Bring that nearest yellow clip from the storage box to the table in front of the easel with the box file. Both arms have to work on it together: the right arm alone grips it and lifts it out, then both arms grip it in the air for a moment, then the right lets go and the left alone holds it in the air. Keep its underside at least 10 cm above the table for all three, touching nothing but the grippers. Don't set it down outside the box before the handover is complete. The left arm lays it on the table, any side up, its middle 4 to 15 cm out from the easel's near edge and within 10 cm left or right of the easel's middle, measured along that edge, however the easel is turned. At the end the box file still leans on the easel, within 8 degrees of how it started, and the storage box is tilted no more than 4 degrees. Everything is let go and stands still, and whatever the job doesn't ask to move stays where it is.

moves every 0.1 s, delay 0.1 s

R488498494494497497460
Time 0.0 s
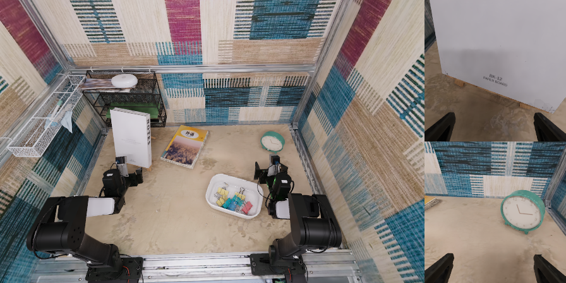C551 R557697375499518598600497502089 L397707372500549587600494504089

R477496487487493494460
R468492482482491491475
R466492481479490489500
R467503479475491488500
R470514475471492487500
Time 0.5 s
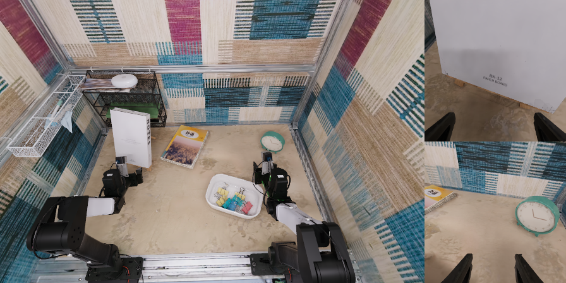C551 R546690371489528595599491514046 L397707372500549587600494504089

R471517472470492486500
R472512472471492486500
R473509472473492486500
R474508471474492486500
R474511471474492485500
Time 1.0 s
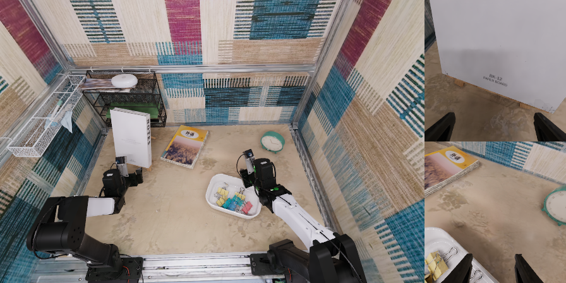C551 R531692363482558580593485532046 L397707372500549587600494504089

R475514470474492485500
R475514470475492486500
R476513471476493487500
R475513472476493487500
R474512472477493487500
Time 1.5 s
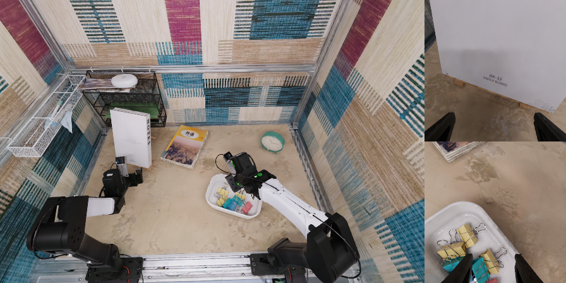C551 R517696353483581556584483551046 L397707372500549587600494504089

R476512473478493488500
R481510475481494489500
R486508478484496490500
R492504483488498493500
R493502485490498495500
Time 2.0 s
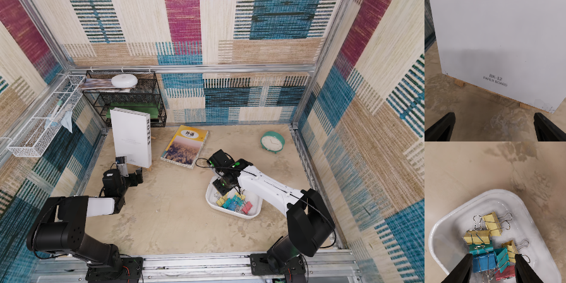C551 R507701346490593534576485563046 L397707372500549587600494504089

R494501487491498496500
R491500488491498496500
R491500488492497497500
R492500489492498497500
R493500489493498497500
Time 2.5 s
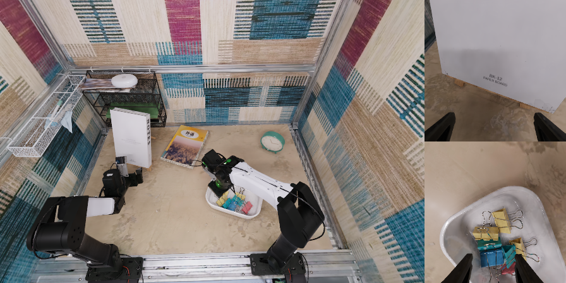C551 R504702343494596526573487567046 L397707372500549587600494504089

R492500490493498497500
R493500490494498497500
R496499491495499498500
R498498493496500499500
R499497494497500499500
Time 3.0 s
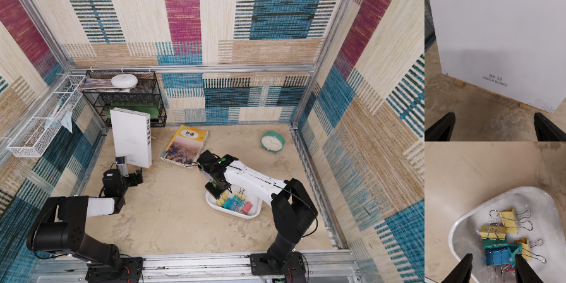C551 R502703341495598521571489569046 L397707372500549587600494504089

R499497495
R499497495
R499497496
R499498496
R500499497
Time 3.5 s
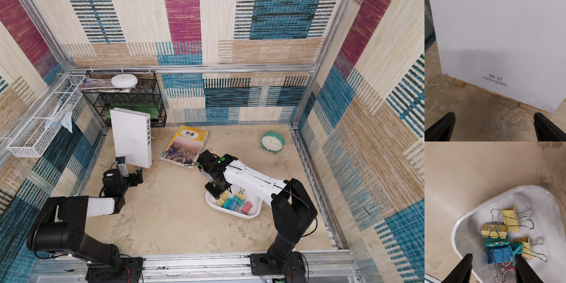C551 R501702341495598520571489570046 L397707372500549587600494504089

R501500498
hold
hold
hold
hold
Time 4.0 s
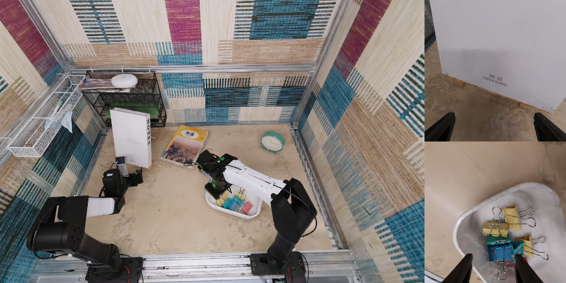C551 R501702340496598518571490570046 L397707372500549587600494504089

R499511503
R499523504
R500532505
R502535504
R502530505500501500500
R500519505
R501516505
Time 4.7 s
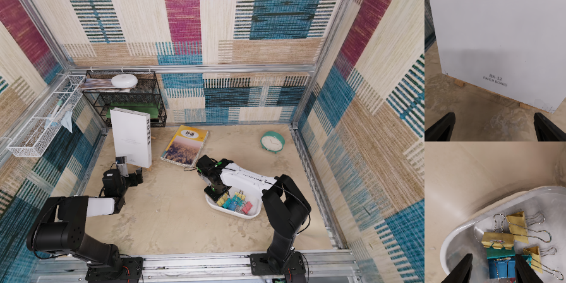C551 R500712341497598517571490570046 L397707372500549587600494504089

R502515503
R504517502
R506517501
R506517502
R506516501
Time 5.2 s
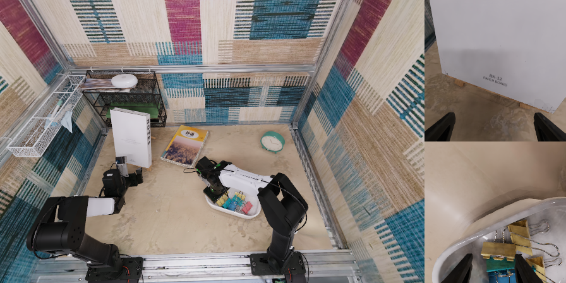C551 R499716342496598519571490570046 L397707372500549587600494504089

R505516501
R506513500
R506510500
R506508500
R507507499
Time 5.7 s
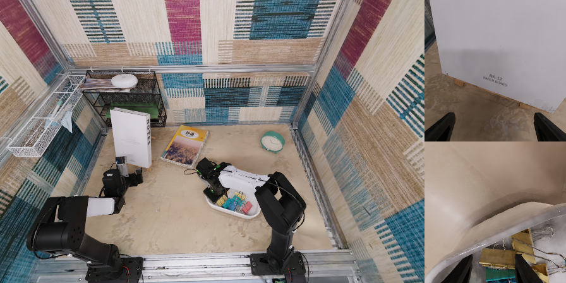C551 R499718343495598519571490569046 L397707372500549587600494504089

R507507499
R507507499
R506506499
R503504499
R501502499
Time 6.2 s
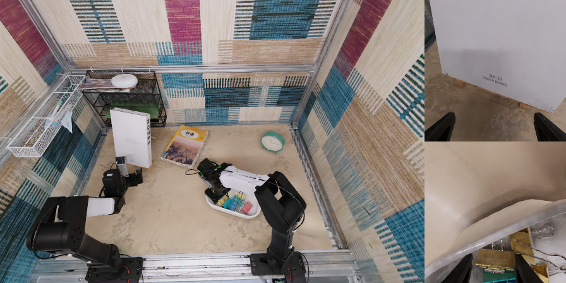C551 R501720342496598518572490569046 L397707372500549587600494504089

hold
hold
hold
R500500500500501500460
R500500500500501500460
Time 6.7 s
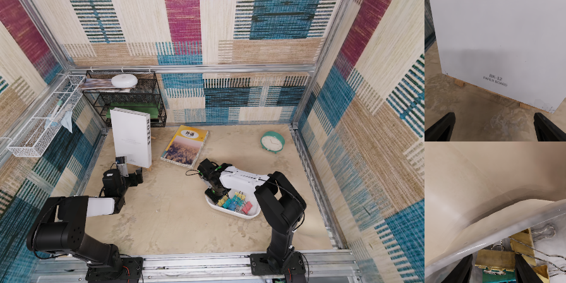C551 R501720342496598518571490569037 L397707372500549587600494504089

R500500500500501500473
R500500500500500500482
R500500500500500500482
R500500500500500500482
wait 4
R497490504 L502495490500507500489
R494480508 L503490481501514499489
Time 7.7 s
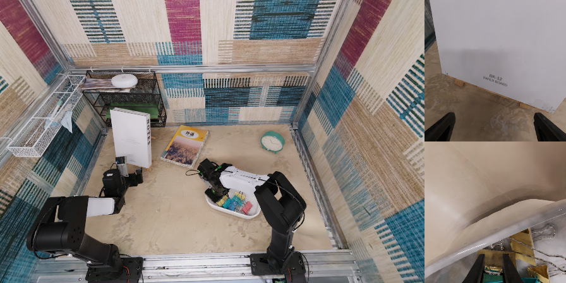C551 R501720342496598518571490569019 L397707372500549587600494503087

R494465510501499502490 L513485476501520499494
R494454511502498504490 L524482477502523499500
R498459507502498504490 L529489483500520500500
R501454503503495508490 L528496485498521500500
R500447501505492513490 L525501487497522500500
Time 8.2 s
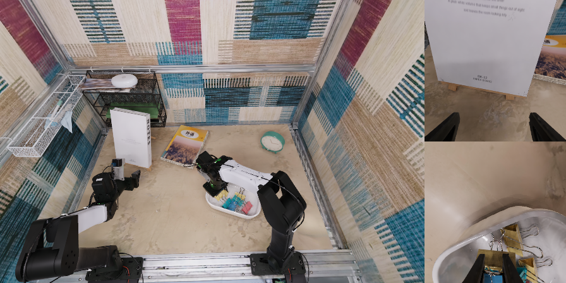C551 R499711346494598518571491570019 L402700366519545587598493482079

R499453501505492513490 L519502490498518499500
R496450502507490517490 L520496491500519499500
R493450501507487520490 L524490492502522499500
R489449501508485523490 L528485491503525499500
R484448501510484526490 L531481492504527499500
